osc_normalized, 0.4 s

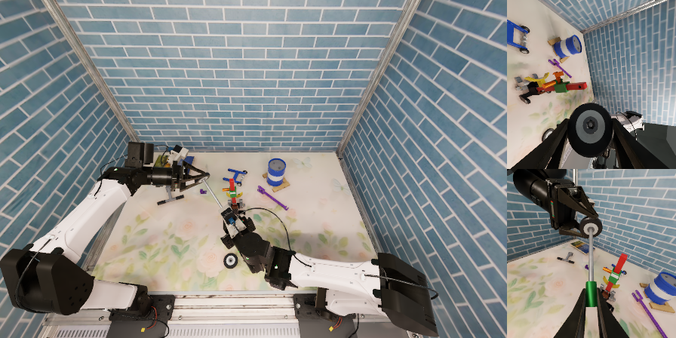R 226 22 236, 82 55 -15, 57 -81 15, 15. L 335 114 288, 21 -92 -33, -17 -37 91, 56. Camera -53 -58 801, 64 -1 -77, -1 -100 1

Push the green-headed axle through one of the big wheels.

[-0.001, -0.001, 0.004, 0.002, -0.001, 0.001, 0.75, -0.041, -0.033, -0.019, 0.000, 0.000, 0.000, -0.16]
